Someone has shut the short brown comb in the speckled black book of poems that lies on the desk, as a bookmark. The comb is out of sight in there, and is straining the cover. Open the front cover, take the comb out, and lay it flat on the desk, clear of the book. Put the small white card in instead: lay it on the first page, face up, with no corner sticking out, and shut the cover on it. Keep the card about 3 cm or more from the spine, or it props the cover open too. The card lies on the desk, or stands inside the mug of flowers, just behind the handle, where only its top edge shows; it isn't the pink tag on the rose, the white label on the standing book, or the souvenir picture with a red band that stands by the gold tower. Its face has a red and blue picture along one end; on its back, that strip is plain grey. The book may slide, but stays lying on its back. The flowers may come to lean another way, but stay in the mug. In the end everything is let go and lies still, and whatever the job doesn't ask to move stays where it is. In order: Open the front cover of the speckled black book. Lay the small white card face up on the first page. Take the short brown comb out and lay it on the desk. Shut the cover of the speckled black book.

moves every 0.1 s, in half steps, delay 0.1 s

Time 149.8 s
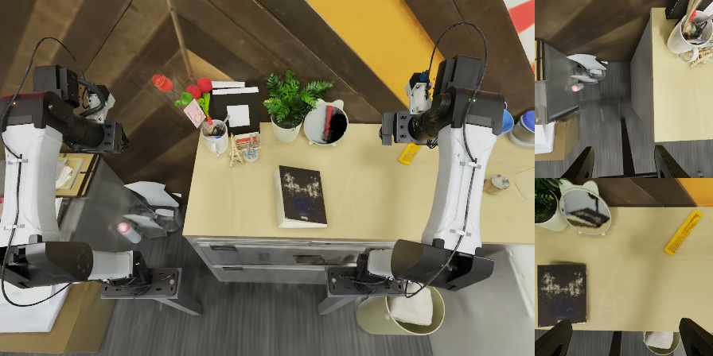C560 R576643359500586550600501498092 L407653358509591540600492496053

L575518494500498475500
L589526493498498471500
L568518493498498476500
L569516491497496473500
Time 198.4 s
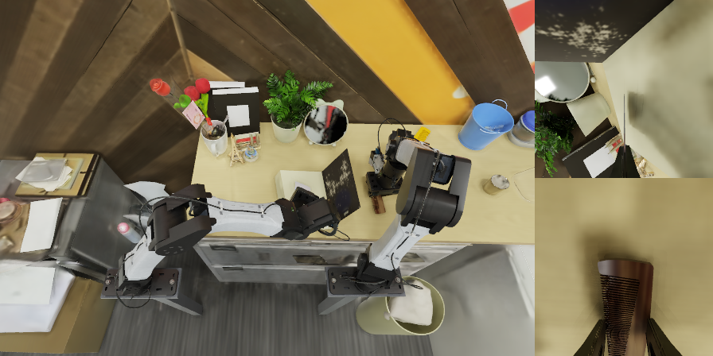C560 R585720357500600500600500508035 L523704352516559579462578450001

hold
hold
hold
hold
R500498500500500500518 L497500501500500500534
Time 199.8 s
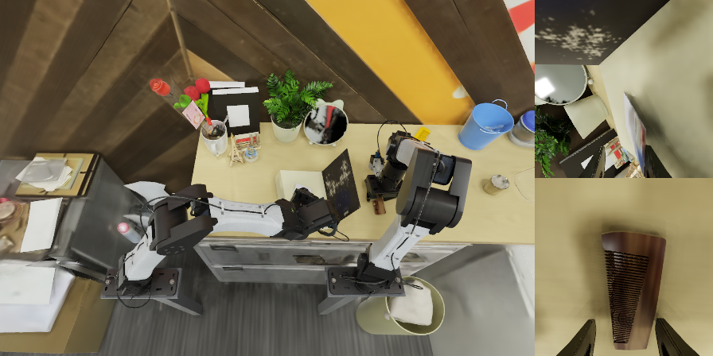C560 R584717352499600492600502507052 L523705352516560579462577449034

R501394535525500509500 L493470468
R495396529524498514500 L492454466500496496500
R491398525524496518500 L488418464501492487500
R488398525524496518500 L488382468501486478500
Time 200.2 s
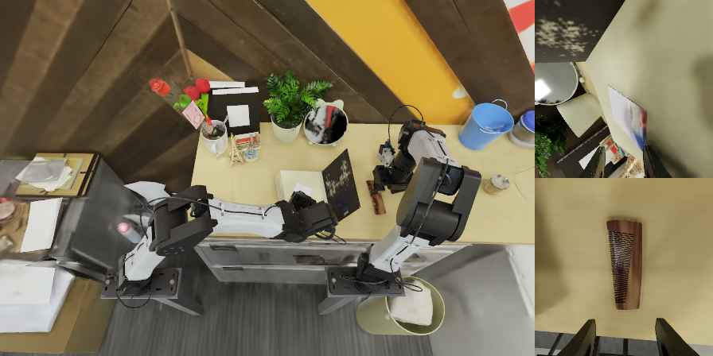C560 R585703352495600497600506504052 L519707348510563577455572447034

R486396524526496519500 L483354481503480467500
R486396524526496519500 L478344490504476461500
R480406519526496519500 L463366497503472458500
R475418516525494516500 L445392504501470457500
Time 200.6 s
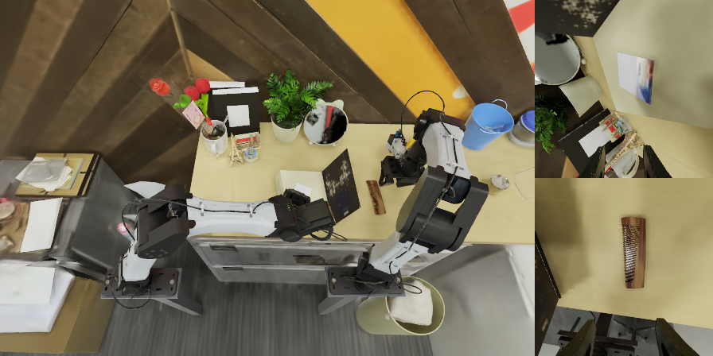C560 R585692351487599501599513503052 L513694346508565576463572442034

R469426510525494516500 L432414507499468461500
R476442514523494513500 L442444504500474472500
R472448509521496512500 L440458509498474476500
R465452501520496514500 L428464510498474476500
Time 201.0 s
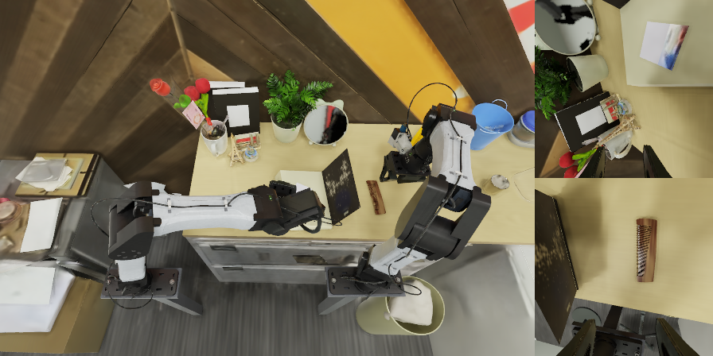C560 R582684350480598505598519503052 L505684346507564576481576438034

R457450494522496515500 L412460510494472474500
R463456497520496514500 L433456508496476475500
R458468490515496513500 L436456508497476473500
R452478484513496514500 L428466505496476475500
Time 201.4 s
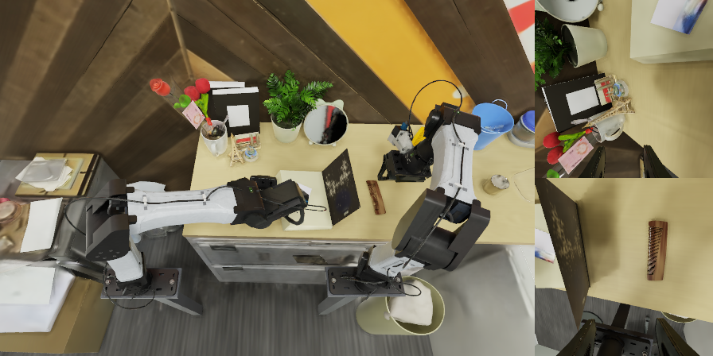C560 R578679349477597511597523505052 L493681348503566575494575434034

R444482477512496516500 L411468507493474475500
R453482482510498515500 L433466506495478476500
R449488485510498515500 L435466505496478475500
R445496483509498517500 L429472504495478476500
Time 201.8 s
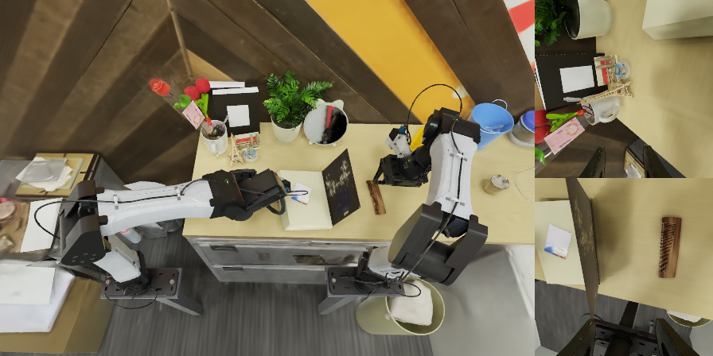C560 R574678345473595514596527505052 L481678350500568573508573432034

R440498480509498517500 L415472505492474477500
R450494488510498515500 L436470503496478479500
R455504498510498510500 L436472503497478477500
R457518503508498509500 L429476504494478478500
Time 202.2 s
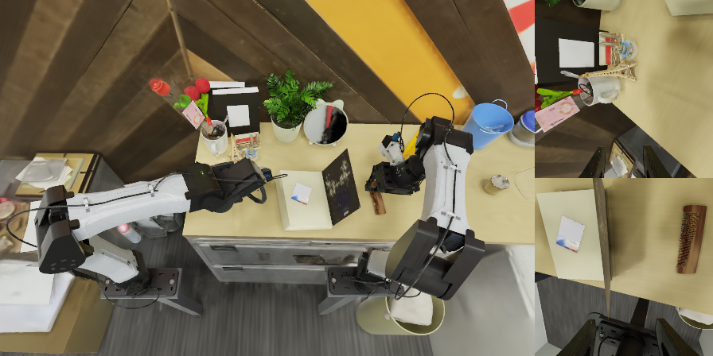C560 R568679341469594515595531506052 L470675352497570571522570432034

R454528499505500507500 L413474504492474477500
R463520500505500507500 L437474501496480479500
R472504500505500507500 L438476500496482479500
R482494504505500507500 L431482500493480480500
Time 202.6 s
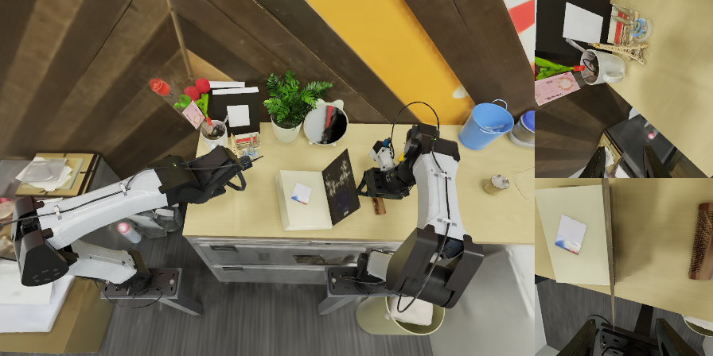C560 R564684340468593516595532506052 L458672353495573568536565433034

R483490506506498506500 L416480503491476479500
R483490506508498507500 L440478501495482481500
R483490506508498507500 L441480499495484481500
R483490506508496507500 L435484498492484482500
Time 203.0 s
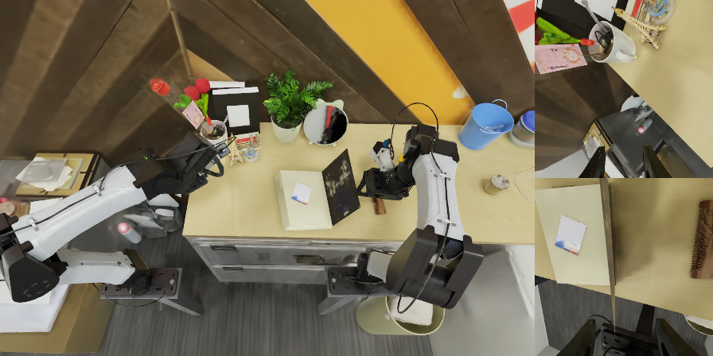C560 R563684340468593516595532505052 L445670355493576565550559437034

R486492504506496506500 L422482500492480482500
R491496504 L445482496495488484500
R495498502 L456486496494492485500
L462488494493494487500
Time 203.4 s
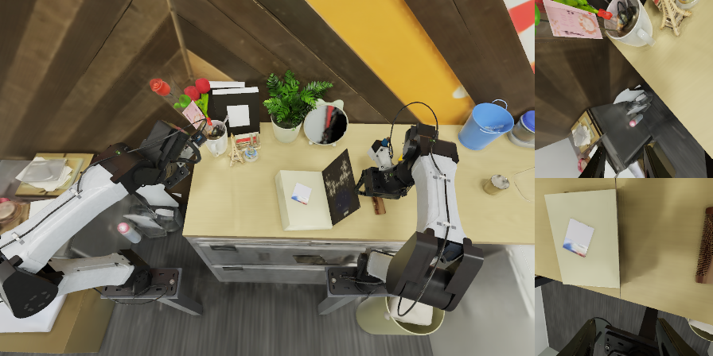C560 R562683341465592518594534507052 L434667357491578562562553442034

L462486494494494490500
L471482495497496489500
L479478497501498489500
L486476497501500489500
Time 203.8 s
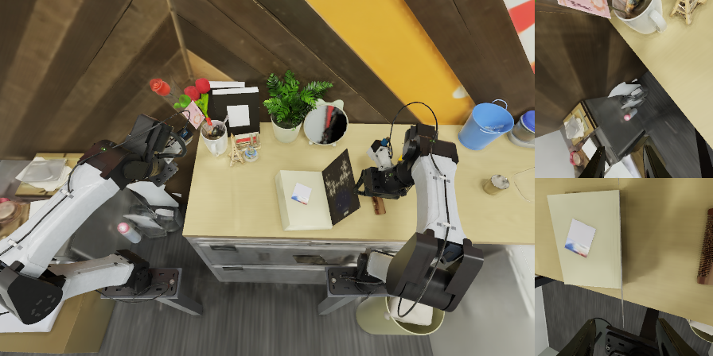C560 R561683341465592518594535507052 L426668357490581557568548444034

L489474496502500492500
L488474498502500492500
L488470500505498491500
L488468500505498491500
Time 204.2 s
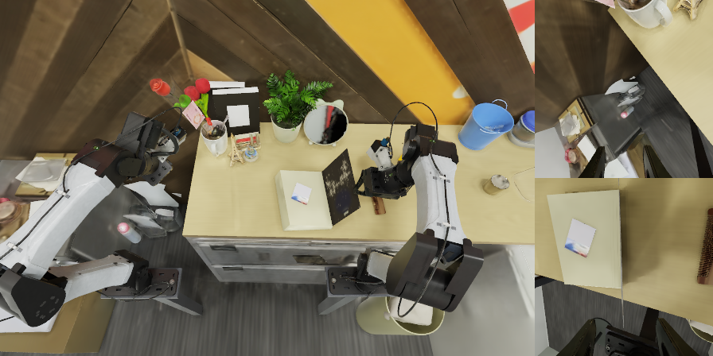C560 R561683341465592518594535507052 L423669357491583555570545445034

L496466500507500492500
L500466500508502493500
L503468499507502495500
L503468499509502496500
